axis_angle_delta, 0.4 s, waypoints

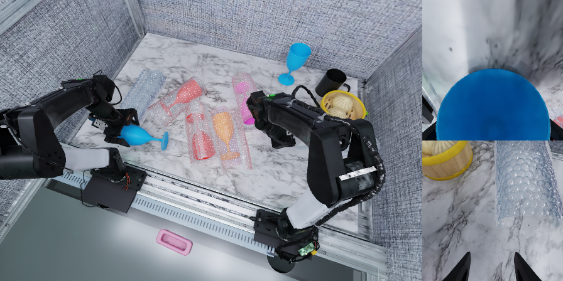R 291 -252 87, 27 -63 -73, -94 -35 -5, 49. L 148 315 49, 2 -25 -97, 99 11 0, 93. Camera -91 -80 710, 41 13 -90, 30 -95 0

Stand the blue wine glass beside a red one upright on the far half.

right position: -1.8 -0.9 1.6; rotation: -0.78 0.60 -0.15 4.5; gripper: 5.0
left position: 0.1 -0.2 -0.7; rotation: -0.53 -0.24 0.81 0.8; gripper: 7.9
